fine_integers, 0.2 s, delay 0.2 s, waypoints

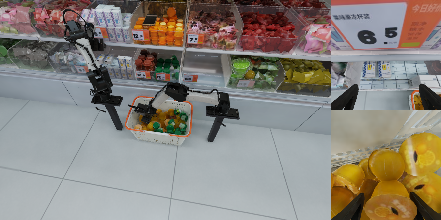R 53 149 133, 27 29 -92, 95 -22 21, 74. L 192 442 686, 83 -2 -55, -2 -100 1, 94. Camera -677 -130 1198, 62 10 -78, 15 -99 -1
5329,14862,13253,-23333,-19242,-6148,7355,19224,44246,68581,27550,-182,14753,9400

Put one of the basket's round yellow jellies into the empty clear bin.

5378,14814,13104,-23268,-19414,-6011,7468,19228,44230,68601,27538,-189,14765,9400
